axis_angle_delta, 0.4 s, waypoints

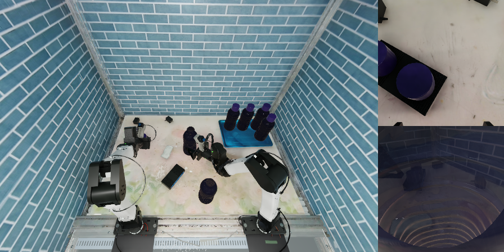R 381 41 132, 62 77 -14, 78 -62 0, 73. L 435 329 96, 71 -9 -70, -12 -99 0, 67. Camera -115 70 882, 65 -2 -76, -1 -100 2

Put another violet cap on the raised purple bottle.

right position: 0.0 0.0 0.0; rotation: 0.73 -0.29 -0.61 0.1; gripper: 3.3
left position: 1.4 3.1 1.0; rotation: -0.15 0.44 0.88 3.5; gripper: 6.8
